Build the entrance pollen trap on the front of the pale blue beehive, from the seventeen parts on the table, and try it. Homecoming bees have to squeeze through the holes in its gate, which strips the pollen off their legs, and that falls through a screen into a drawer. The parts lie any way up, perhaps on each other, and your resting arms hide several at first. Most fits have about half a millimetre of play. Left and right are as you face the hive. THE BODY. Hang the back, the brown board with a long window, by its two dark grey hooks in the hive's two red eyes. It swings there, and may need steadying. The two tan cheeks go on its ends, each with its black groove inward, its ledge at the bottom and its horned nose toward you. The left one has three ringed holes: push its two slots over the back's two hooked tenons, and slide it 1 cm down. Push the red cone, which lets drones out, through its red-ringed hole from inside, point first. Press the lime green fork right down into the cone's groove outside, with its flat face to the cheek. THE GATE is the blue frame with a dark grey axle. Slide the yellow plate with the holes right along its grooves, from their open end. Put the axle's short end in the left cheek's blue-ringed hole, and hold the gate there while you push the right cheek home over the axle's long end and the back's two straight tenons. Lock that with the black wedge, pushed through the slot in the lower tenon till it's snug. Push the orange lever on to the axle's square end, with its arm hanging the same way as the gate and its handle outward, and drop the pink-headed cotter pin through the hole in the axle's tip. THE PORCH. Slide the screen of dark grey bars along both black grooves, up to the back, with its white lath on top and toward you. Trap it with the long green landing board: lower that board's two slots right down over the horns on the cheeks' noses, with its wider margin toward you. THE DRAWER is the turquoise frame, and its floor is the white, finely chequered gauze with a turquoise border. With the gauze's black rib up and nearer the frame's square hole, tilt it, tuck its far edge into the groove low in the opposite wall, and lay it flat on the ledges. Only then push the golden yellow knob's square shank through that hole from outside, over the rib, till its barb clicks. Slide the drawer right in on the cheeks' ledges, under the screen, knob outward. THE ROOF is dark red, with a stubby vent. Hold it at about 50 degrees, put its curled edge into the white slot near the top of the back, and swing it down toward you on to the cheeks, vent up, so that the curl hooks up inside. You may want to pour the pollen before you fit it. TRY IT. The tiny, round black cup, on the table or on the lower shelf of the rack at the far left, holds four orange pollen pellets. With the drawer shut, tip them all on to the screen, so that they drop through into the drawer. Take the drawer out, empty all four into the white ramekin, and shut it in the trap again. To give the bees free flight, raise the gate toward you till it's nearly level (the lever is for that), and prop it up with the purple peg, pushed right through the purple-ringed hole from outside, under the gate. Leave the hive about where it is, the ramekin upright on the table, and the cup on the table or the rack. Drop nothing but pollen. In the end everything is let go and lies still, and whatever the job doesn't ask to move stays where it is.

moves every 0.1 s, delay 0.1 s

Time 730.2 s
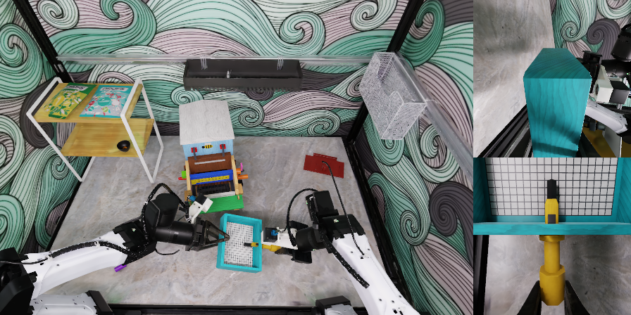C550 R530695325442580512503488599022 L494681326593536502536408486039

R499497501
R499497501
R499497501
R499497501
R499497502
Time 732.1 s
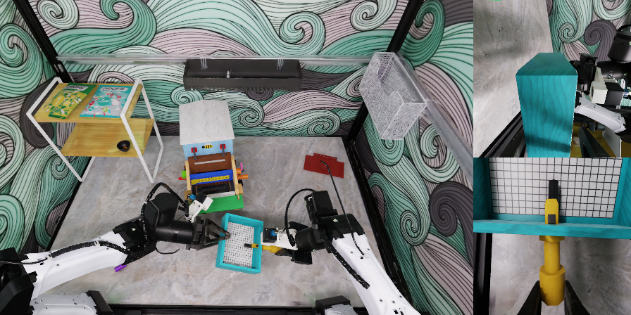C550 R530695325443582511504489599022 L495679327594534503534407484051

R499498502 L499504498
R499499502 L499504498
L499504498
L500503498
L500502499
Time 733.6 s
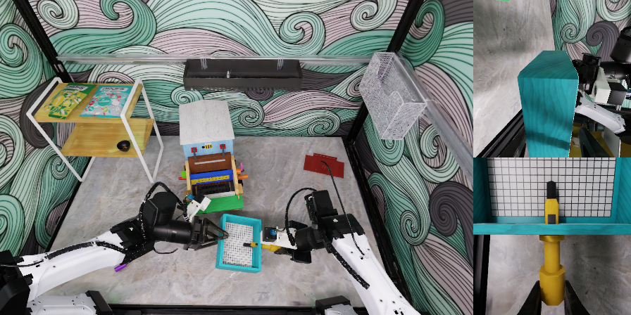C550 R529694325442581512503488599022 L492678328593535505536408486051

L483498495
L488502494500503501500
L490505493499503501500
L490506493499503501500
L489505494498502501500
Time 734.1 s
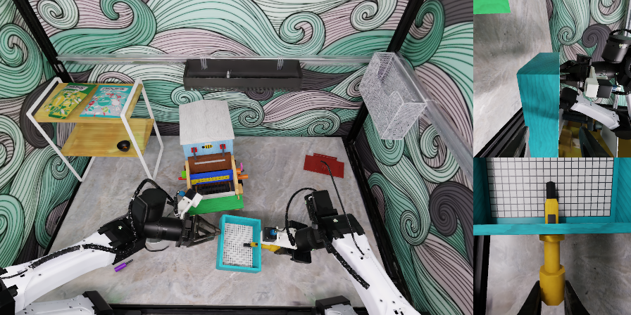C550 R529694325442581512504488599022 L488675328594534505534407485051

L487505494498502501500
L487506494498502502500
L490508494498503502500
L494509493498503502500
L496508494498503502500
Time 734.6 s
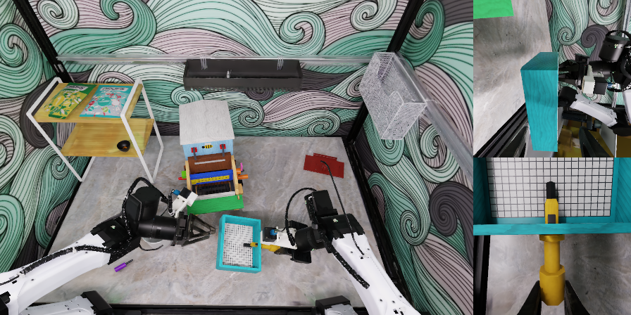C550 R529695325442581512504488599022 L485675328594534505535407485051

L497507495
L497507495
L497506496
L498505497
L498505497
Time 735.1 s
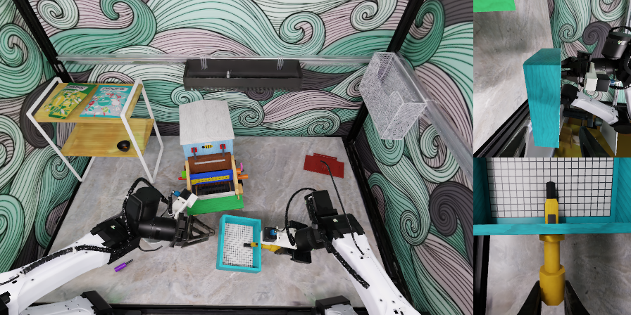C550 R530695325442581512504488599022 L484675327594535503535408485051

L499504498
L499504498
L499503499
L499503500
hold
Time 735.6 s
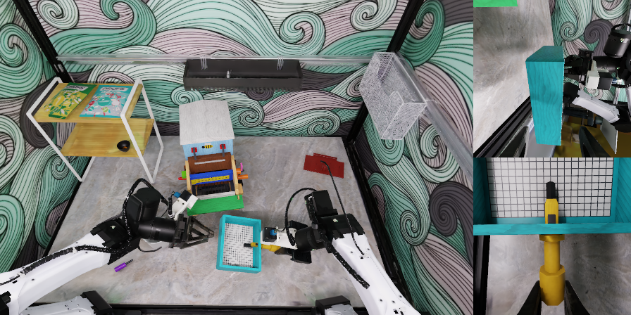C550 R530695325443581512504488599022 L484676326593536502536408486051

hold
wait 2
R497499498497502499490 L498501503504500500500
R495498496494504498490 L495502505508501500500
R490496493488507497490 L490505510516502500500
R488494492483511496490 L487505513522504500500
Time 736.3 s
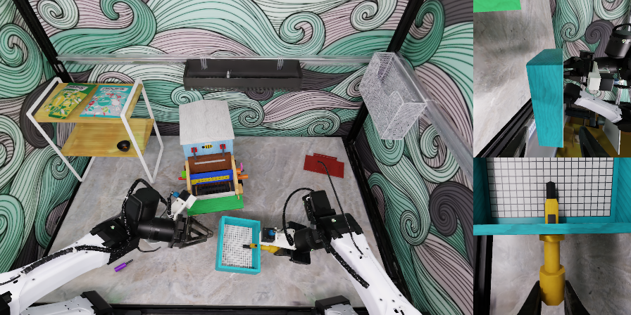C550 R528695324444583508505493600022 L482678328593536504536409481051

R486492491481514495490 L485506514526505501500
R487493489480517493490 L486504514529507501500
R488493487480518491490 L486505513530508502500
R489494486480519490490 L485506512530508502500
R490494486480520488490 L485508511530508503500
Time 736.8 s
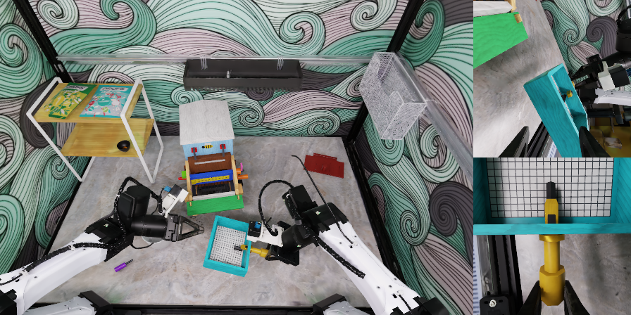C550 R522692319452587495519516597021 L476680334593535511536420452051

R490494486481521487490 L485510510529507504500
R490494486483521486490 L487509511530507504500
R491494485485522485490 L487509511530507505500
R492494485487522484490 L488508512530507505500
R492493485488522483490 L488507512530507506500
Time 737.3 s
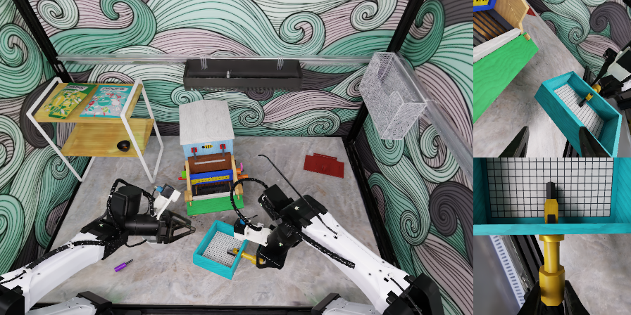C550 R516690312465592483542532585022 L469684338592536518537443427051

R493493485490522482490 L488507512529507506500
R493493485491523481490 L488506511528507506500
R495494484493523480490 L488506510527507506500
R495493484495523480490 L488506509527507506500
R496494484498524479490 L488506509526507506500
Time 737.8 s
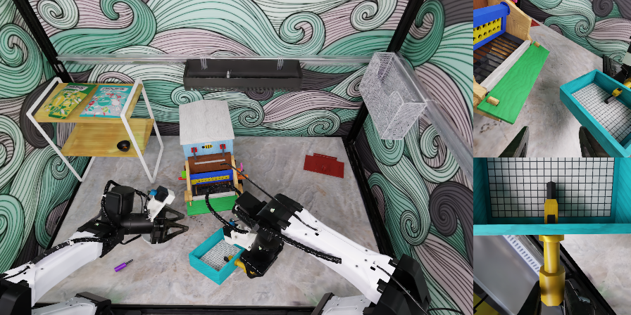C550 R511688305481595477566530569022 L463687342590537524535472411051

R497493484500524479490 L488507508526507507500
R497500490504523481490 L488507508526507507500
R497506496509522482490 L487506508526507508500
R494519508516520486490 L486507508527507508500
R490527517521518489490 L486507508527507509500
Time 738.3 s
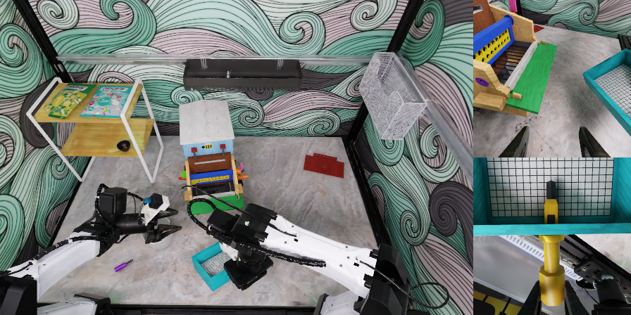C550 R507689297497598480584513553021 L457690346588537530531503405051

R486533525526517494490 L486508507527507510500
R485537529529517497490 L486507507527508510500
R483535529530516500490 L488506506524507509500
R480531530531516503490 L491505504520506507500
R478527529532516506490 L496503501513505505500
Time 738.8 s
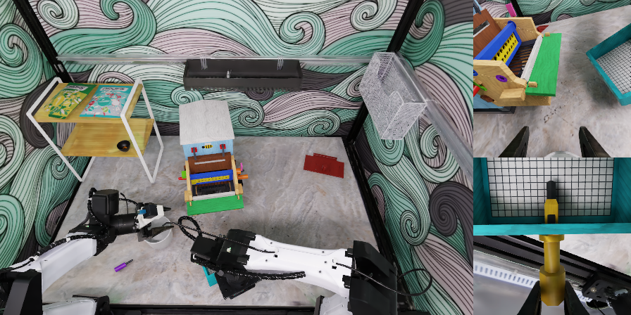C550 R502702301502600504592496540022 L451694348585538536523534409051

R479524528532516508490 L499501500507504502500
R480520527531516511490 L501499500503503500500
R481515526530515512490
R485507525525512510490
R486503524523511510490
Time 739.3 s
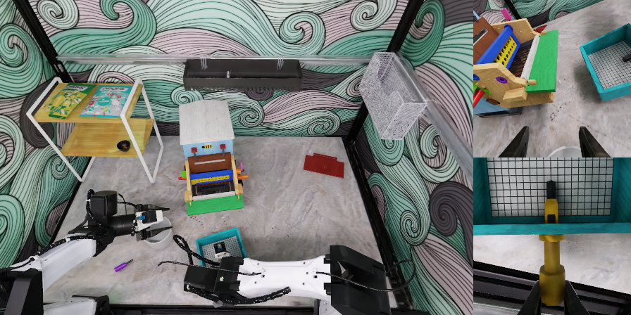C550 R496713303497596528596495526021 L450694348585538536520541411051

R488501524522511510490
R492501522520509508490 L501498501
R494498522517507506490 L501498501
R496494524515505504490 L500498502
R497493525514504503490 L500498502
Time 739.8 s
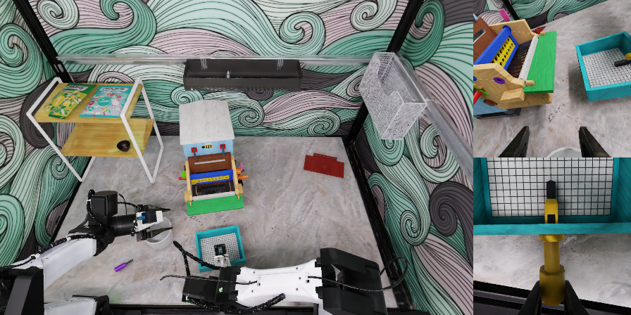C550 R493715306492592538598501519021 L451694348586537535519540410051

R499493525513503501490 L500498502
R500493525512503500490 L500498502
R502494523512503499490 L500498502
R501493520512502499490 L500498501
R500492518512501500490
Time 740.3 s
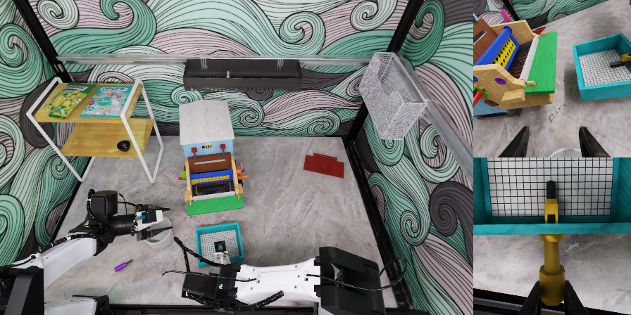C550 R492715308491591539599502517022 L451694348586537535519541411051

R500492518511501500490
R500492518511501500490
R501492517511501500490
R501493516511501500490
R502494513509501499490
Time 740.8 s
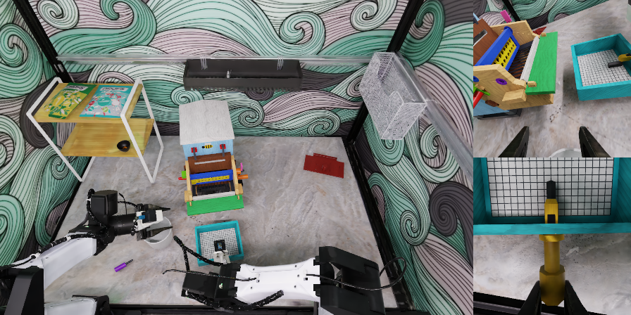C550 R492714310491590543598502517022 L451694348586537535519540411051

R502495510507501499490
R503497507505501499490
R502498504503501499490
R502499502
hold
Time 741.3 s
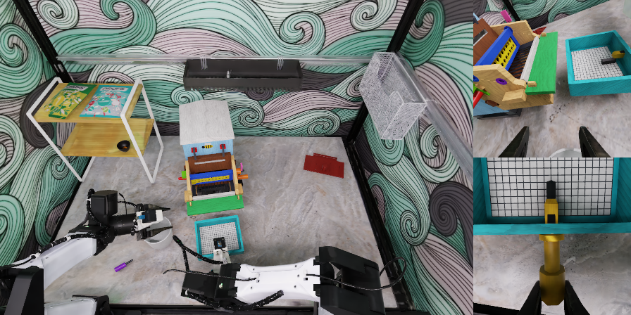C550 R492713313492587549599500517022 L451694348586537535519540411051

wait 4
R501501500
R500500502
R500500504
R499499505
R497499506
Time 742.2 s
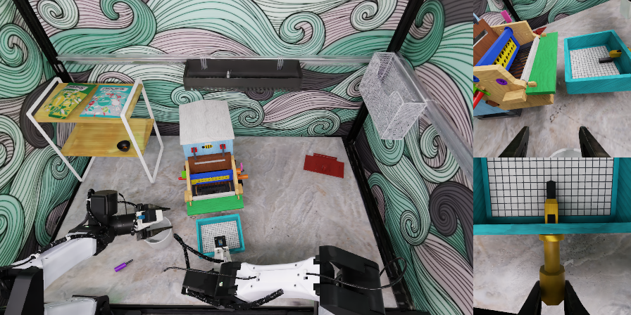C550 R493713314493587549599500515021 L451694348586537535519540411051

R496498506
R494498506
R492497506
R491497506
R489495507
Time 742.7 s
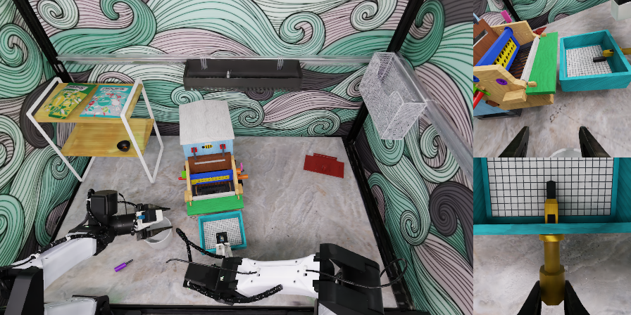C550 R494713317495587549599498515022 L451694348586537535519540411051

R488495506499499503490
R488495505499499503490
R488496503499498503490
R488497503499498503490
R488497503499498503490
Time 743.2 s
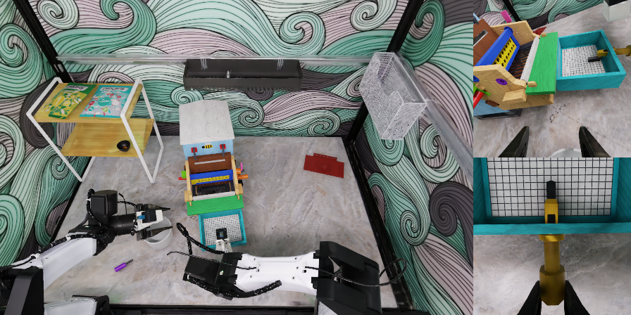C550 R494712319495587550599497515022 L451694348586537535519540411051

R488496503499498503490
R487496503499498503490
R487496502499499504490
R488496501499499504490
R488497500499499504490
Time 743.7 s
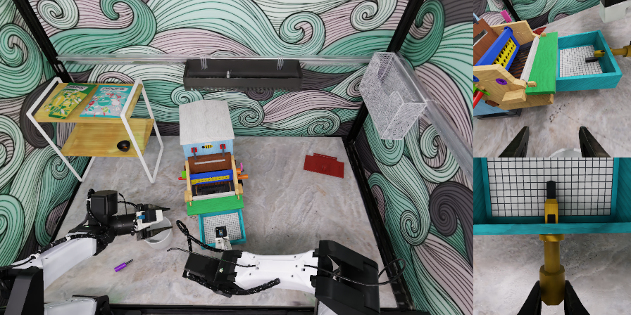C550 R494712320496587550599497515022 L451694348586537535519540411051

R488497500499499504490
R489497500499499504490
R489497500499499504490
R491497500499499503490
R494498500
R497500500
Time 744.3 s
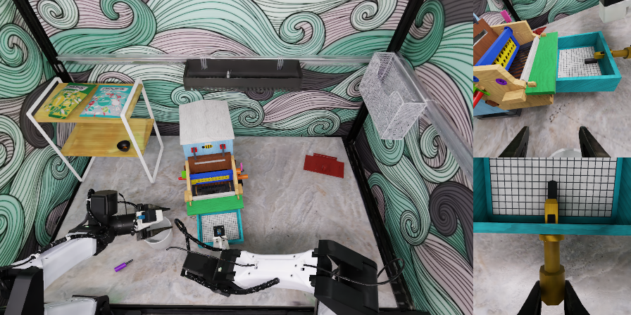C550 R491711321492587549599500515022 L451694348586537535519540411051

hold
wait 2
R500500500
R500500502
R500500503
R500499505
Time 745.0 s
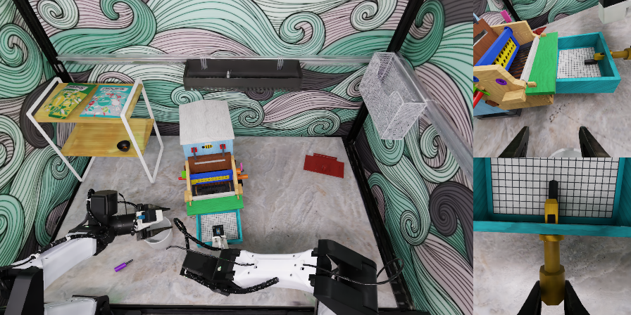C550 R491712321492587548599500516022 L451694348586537535519540411051

R499499506
R499498506
R499498507
R500498508
R500498508
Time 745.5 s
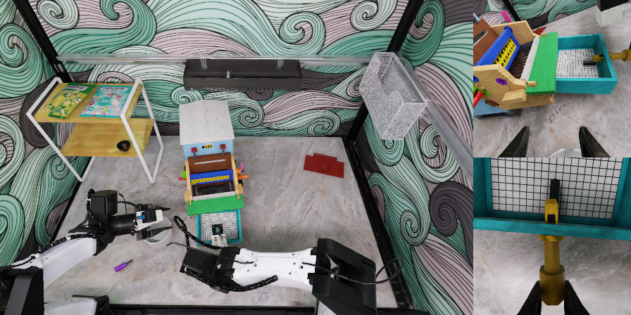C550 R490712321492588547599500517022 L451694348586537535519540411051

R500497508
R500497507
R500496507
R500496507
R500496507
R500497507
R500497507
R500497506
R500496506
R500496506
R500497505
R500497505
R501497505
R500497505
R500497505
R501497505
R501497505
R501497505
R501497505
R501497503
R501498501
R502498498
R502498494
R503499491
R504500488
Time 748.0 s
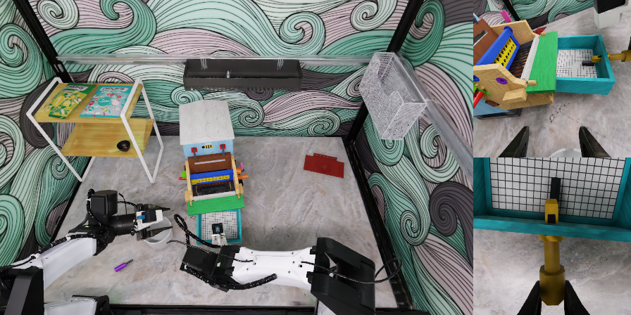C550 R490712321492588547599501516022 L451694348586537535519540411051

R504500488
R506501487
R507502484
R508502484
R508503483
